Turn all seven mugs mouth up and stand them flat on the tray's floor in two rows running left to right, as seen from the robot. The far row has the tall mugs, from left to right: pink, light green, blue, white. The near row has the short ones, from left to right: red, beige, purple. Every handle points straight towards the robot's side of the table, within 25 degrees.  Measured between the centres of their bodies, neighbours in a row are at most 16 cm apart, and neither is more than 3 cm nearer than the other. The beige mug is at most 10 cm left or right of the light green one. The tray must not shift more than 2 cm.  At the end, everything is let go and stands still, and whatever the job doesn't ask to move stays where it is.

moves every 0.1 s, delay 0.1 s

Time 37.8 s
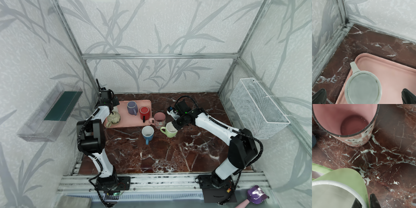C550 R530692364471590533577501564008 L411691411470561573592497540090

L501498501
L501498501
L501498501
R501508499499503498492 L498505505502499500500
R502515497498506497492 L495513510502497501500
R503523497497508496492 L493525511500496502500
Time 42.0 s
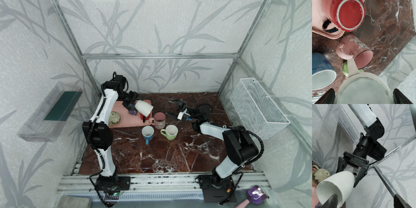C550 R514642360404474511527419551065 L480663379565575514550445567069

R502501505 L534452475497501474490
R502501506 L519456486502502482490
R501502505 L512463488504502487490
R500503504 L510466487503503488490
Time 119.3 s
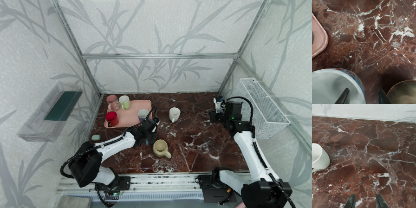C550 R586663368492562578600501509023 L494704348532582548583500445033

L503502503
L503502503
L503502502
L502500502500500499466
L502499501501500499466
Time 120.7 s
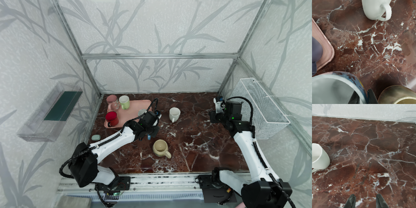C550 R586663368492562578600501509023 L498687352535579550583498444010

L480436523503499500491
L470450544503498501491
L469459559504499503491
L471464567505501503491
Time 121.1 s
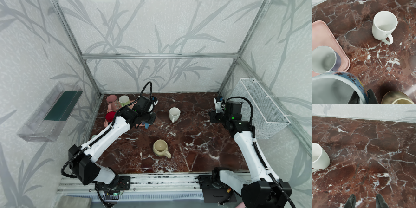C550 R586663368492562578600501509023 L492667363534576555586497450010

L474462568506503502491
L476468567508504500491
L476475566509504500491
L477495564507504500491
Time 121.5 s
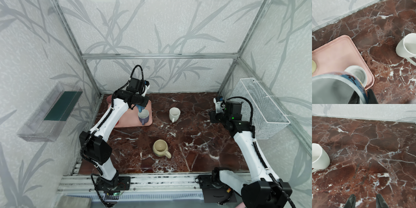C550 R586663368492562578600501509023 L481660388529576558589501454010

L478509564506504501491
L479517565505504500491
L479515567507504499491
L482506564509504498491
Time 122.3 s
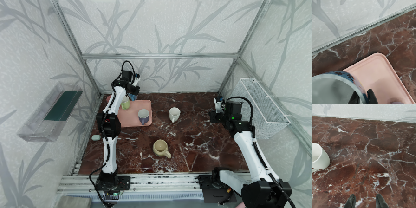C550 R586663368492562578600501509023 L463678425526577558591501457010

L507476501507504499491
L507476502507504499491
L506476502507504499491
L506477502507503499491
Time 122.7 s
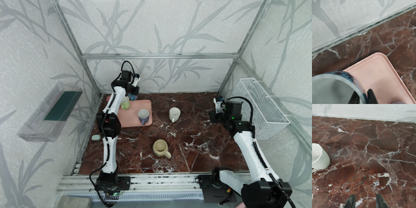C550 R586663368492562578600501509023 L463678425527577558590501456010

L505480502506502499491
L504484501505501499491
L503485501504501499491
L502485501504500499491
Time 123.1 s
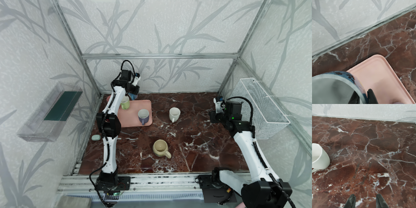C550 R586663368492562578600501509023 L464676426529575559589502454010

L501487500503500500491
L500490500
L500495500
hold
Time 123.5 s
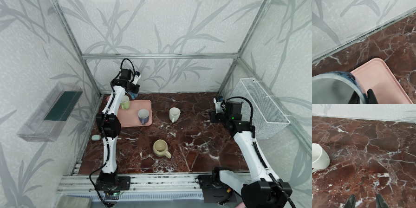C550 R586663368492562578600501509023 L465672426530573562589503454010

L499504499
L498505499
L498505499
L498505499
L498505499
L499505499
L499504499
L499504499
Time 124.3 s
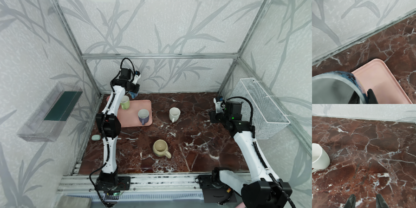C550 R586663368492562578600501509023 L465672426530573562589503454010

L499504499
L500503500
L500503500
L500503500
L500503500
L500503500
L500503500
L500502500
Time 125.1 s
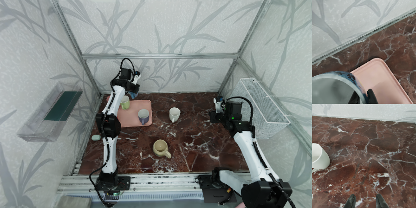C550 R586663368492562578600501509023 L465672426529573562589503454010

hold
hold
L501508499
L502516497499500500491
L502526498497500501491
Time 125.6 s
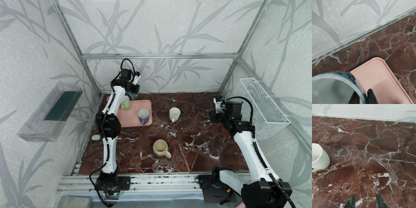C550 R586663368492562578600501509023 L465677425529575559589502454010

L503525501498500501491
L503523505500500500491
L503528506499500500491
L502533506497500501491
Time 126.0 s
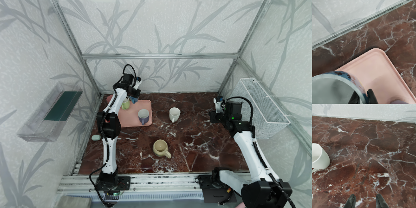C550 R586663368492562578600501509023 L465686423528579555589501454010

L502536506497500501491
L502541508497500501491
L502550506495500501491
L502548505495500501491
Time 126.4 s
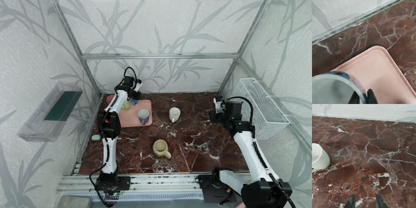C550 R586663368492562578600501509023 L465691424527580554589500454010

L502542505496500501491
L502530505
L502522505
L501518504
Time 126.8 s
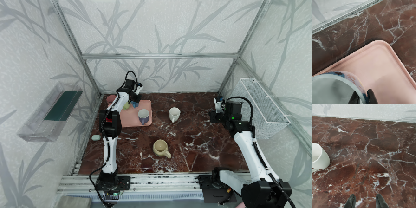C550 R586663368492562578600501509023 L465699424527581552589500454010

L501519503
L501519501
L501519501
L501518501
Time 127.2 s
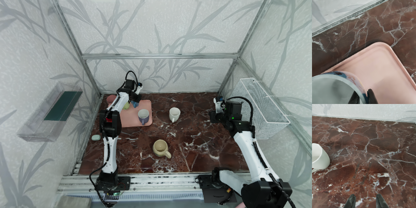C550 R586663368492562578600501509023 L465699425527581553589500454010

L501514500
L500508499499500500515
L500501500500500500515
L500487499500500500513
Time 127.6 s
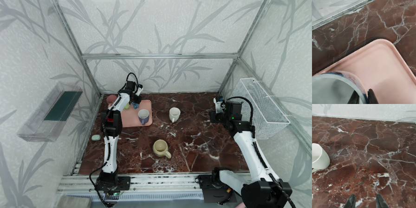C550 R586663368492562578600501509023 L465703426527581552589500454022

L499478495
L511471488498500499500
L523469480498501499500
L545482465497502498500
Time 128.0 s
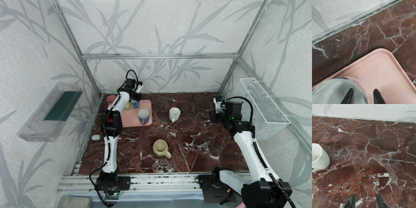C550 R586663368492562578600501509023 L468697427528579555588502453023

L563483455498502497500
L572484452500502495511
L574483457503501494511
L570484461505499494506
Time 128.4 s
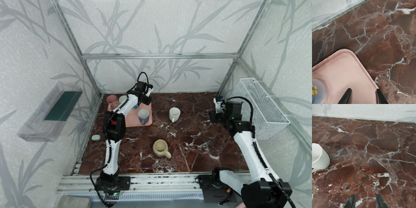C550 R586663368492562578600501509023 L493695412534578552584500445033

L566485464505498494500
L565485465505497493500
L566484466505497493500
L565484465504497493500
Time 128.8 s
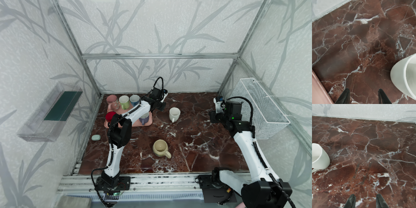C550 R586663368492562578600501509023 L515694402540574554581499441033

L565484465504497494500
L559486470503497495500
L553488476503496495500
L529498490501495497500
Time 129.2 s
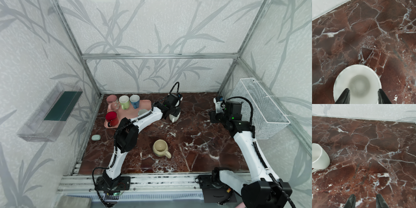C550 R586663368492562578600501509023 L540689388547568556578498437033

L507509498498494500500
L494513504497494502500
L489511508497494502500
L491510507497495502500
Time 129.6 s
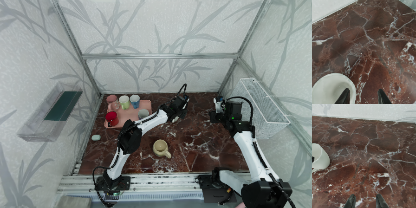C550 R586663368492562578600501509023 L547687385549565558578497437033

L491511506496495502500
L493510504497496502500
L494507501497498502500
L497502499
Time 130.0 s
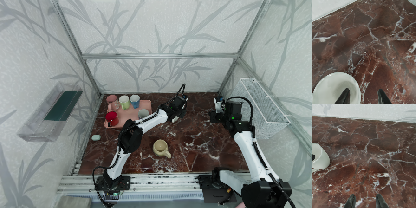C550 R586663368492562578600501509023 L545689387546567559580497441033

hold
hold
hold
hold
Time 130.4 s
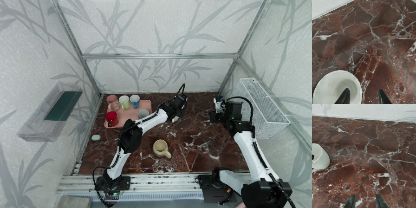C550 R586663368492562578600501509023 L545689386545567558581497441033

hold
hold
L502509505501499500500
L503516510503497501500
L504527512502497502500
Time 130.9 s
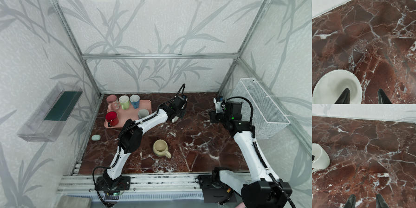C550 R586663368492562578600501509023 L545691387545568558581497441033

L504533513502496503500
L503531509500497502500
L502526506500498502500
L502511504
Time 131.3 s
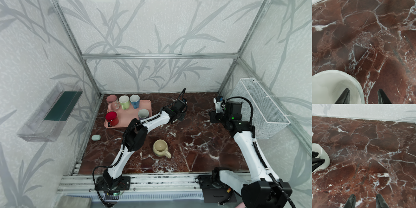C550 R586663368492562578600501509023 L546703389540571558582500443033

L502501503
L501499502
hold
hold
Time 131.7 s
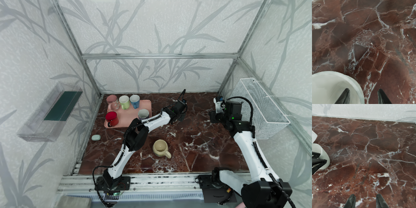C550 R586663368492562578600501509023 L546704389540571558582501443033

hold
hold
hold
L500502500500500500466
L500503499499500500466
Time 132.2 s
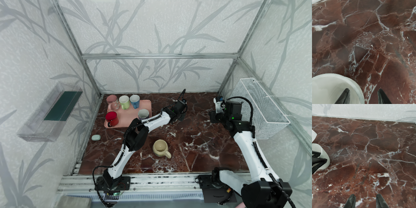C550 R586663368492562578600501509023 L546704390540570560583501444014

L500504498499500500486
L500505498499501500491
L504493501501501498491
L508481504504501495491
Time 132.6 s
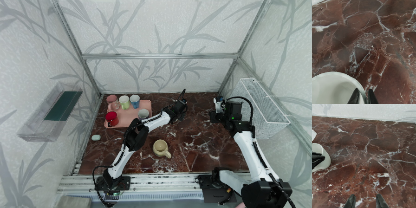C550 R586663368492562578600501509023 L546704390540570560583501444010

L501467509504500495491
L495453513504499495491
L473445527505496495491
L454437542507493494491
L436434553509490494491
L427425557511490493491
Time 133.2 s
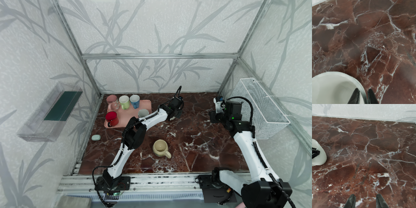C550 R586663368492562578600501509023 L537703397536572559586499449010

L428415553512491493491
L432410548513493494491
L437409544512495495491
L438409542512495495491
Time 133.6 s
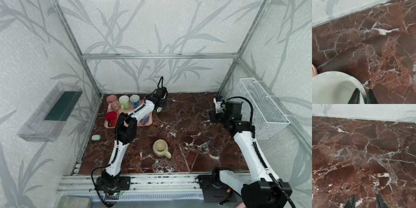C550 R586663368492562578600501509023 L511697415526573563593499463010

L442417537511496496491
L446432533508496498491
L468457519505499499491
L489477506503502501491
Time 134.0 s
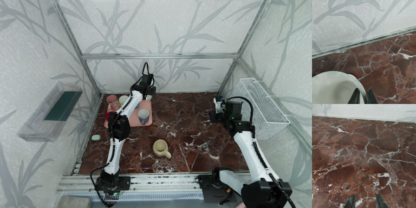C550 R586663368492562578600501509023 L490677429522566572596497473010

L501488496501504501491
L511483495503506500491
L511478498506505499491
L508474500507504499491
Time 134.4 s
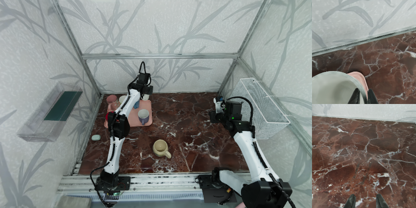C550 R586663368492562578600501509023 L487679429521570568596497473010

L506473502507503499491
L503474503507502499491
L502474503507501498491
L500481502505500499491
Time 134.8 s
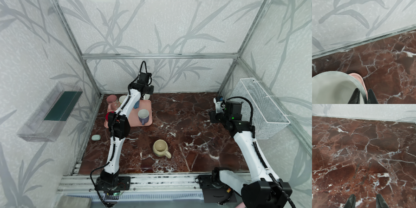C550 R586663368492562578600501509023 L489677429523568569595498470010

L500485500503500499491
L499487500503500499491
L499488499
L499491499
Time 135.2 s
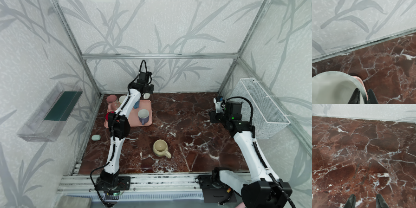C550 R586663368492562578600501509023 L489675430523567571595498470010

L499494499
L499498499
hold
L499504500
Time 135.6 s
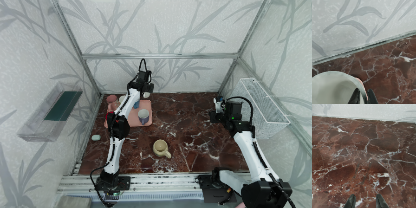C550 R586663368492562578600501509023 L489672430524565572595498470010

L499505500
L499506500
L500505500
L500505500
L500502500
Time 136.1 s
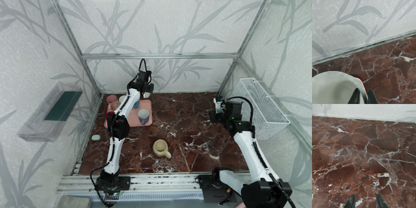C550 R586663368492562578600501509023 L489672430524565572595498470010

L500502500
L500502500
L498510498
L497518496
L497531496498500501491
L499533500499500501491
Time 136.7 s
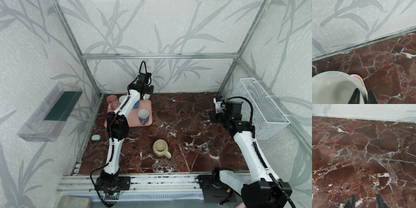C550 R586663368492562578600501509023 L488680427523569569595499470010

L501533505500500500491
L501533506501500500491
L502533506501500500491
L502536506500500500491
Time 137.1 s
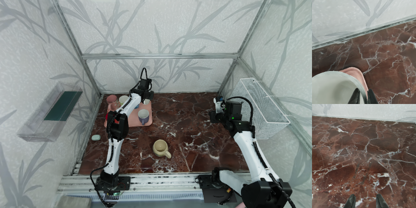C550 R586663368492562578600501509023 L488691427522571567595499470010

L501533506
L501531506
L501527505
L501523504
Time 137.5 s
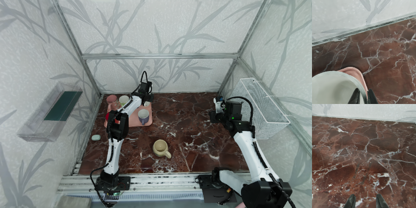C550 R586663368492562578600501509023 L488697427523570568595498470010

L500519504
L500519503
L500520502497500501491
L500521501497500501491
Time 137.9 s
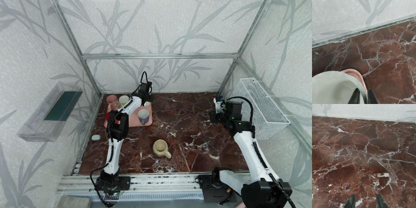C550 R586663368492562578600501509023 L488696428523568569595498470010

L500521501497500502491
L500518500497500501491
L499512499498500501515
L499504499499500501515
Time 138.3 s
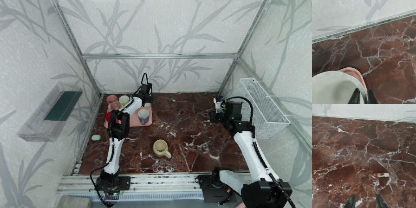C550 R586663368492562578600501509023 L488701428523570567595499470010

L500487499500500500513
L498479495
L499474479496501503500
L501473463495504505500
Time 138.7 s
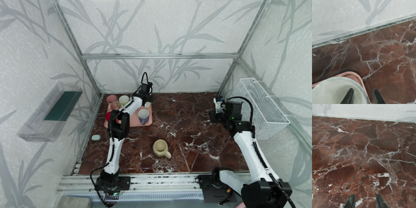C550 R586663368492562578600501509023 L489697430523567570595499469023

L502485434492507509500
L508492413491511512500
L511500401491513514510
L511503401492514515510
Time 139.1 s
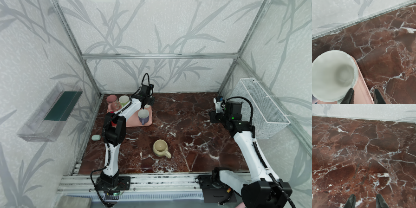C550 R586663368492562578600501509023 L491692412524572565592504462025

L507506403492514515506
L503507405492513516500
L501509405492512516500
L500510404491512517500
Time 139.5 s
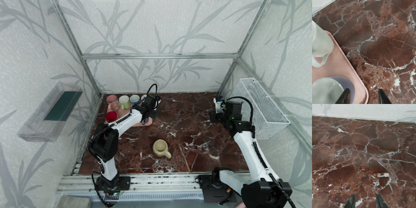C550 R586663368492562578600501509023 L497691379526577558582514445033

L498512402491511518500
L495513402490511519500
L491514409491509518500
L487514418491506517500
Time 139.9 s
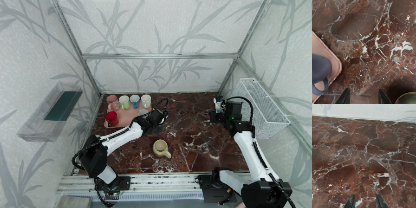C550 R586663368492562578600501509023 L502691354526582551570521431033

L481513447492500514500
L478512471494496512500
L476511488495494509500
L477510493496494508500
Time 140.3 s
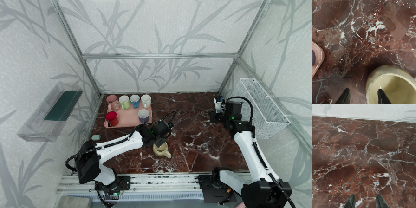C550 R586663368492562578600501509023 L504692338523585547563524426033

L480509492496496507500
L480509492496496507500
L482508493496497506500
L487505494497498505500
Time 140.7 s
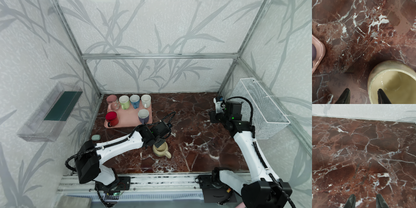C550 R586663368492562578600501509023 L501693337520587546564524427033

L492502497498499503500
L496501498
hold
hold
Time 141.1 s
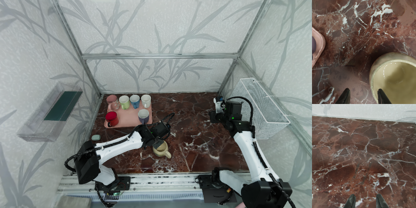C550 R586663368492562578600501509023 L498694336516588544564525427033

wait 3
L502508503500499502500
L502516505499497504500
L502528506497496507500
L503539505495496509500
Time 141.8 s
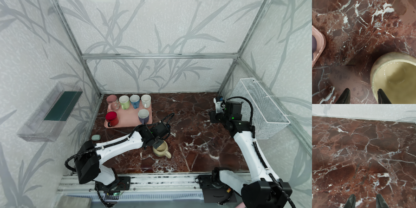C550 R586663368492562578600501509023 L498696336514589544564526428033

L503539503494497509500
L502534501495497507500
L502522501497498504500
L502513501498499502500
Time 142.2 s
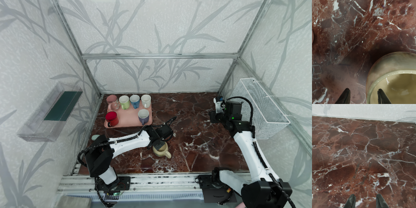C550 R586663368492562578600501509023 L498706337505592539564527428033

L501508501
L501508501
L501508500
L501508500
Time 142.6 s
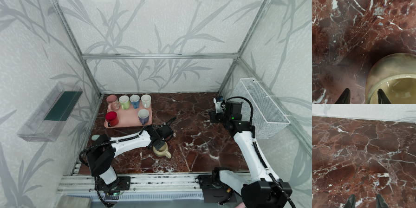C550 R586663368492562578600501509023 L498706337504592539564527428033

L501507500
L501505500
L501502500500500500467
L501501500500500500467
